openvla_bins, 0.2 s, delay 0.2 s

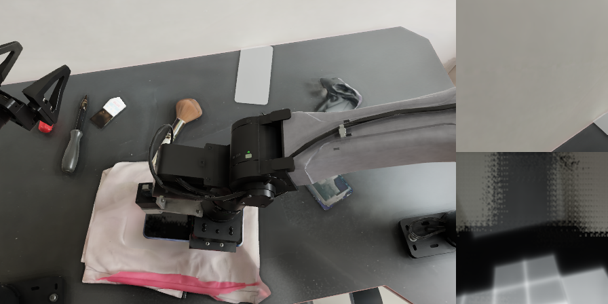R -36 109 590, -27 43 86, 5 -89 46, 76. L -279 -133 531, 49 -78 38, 87 44 -21, 91. Camera 667, 0 -42 -91

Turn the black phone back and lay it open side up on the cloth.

140 128 126 122 100 135 172 149 153 119 129 133 138 255
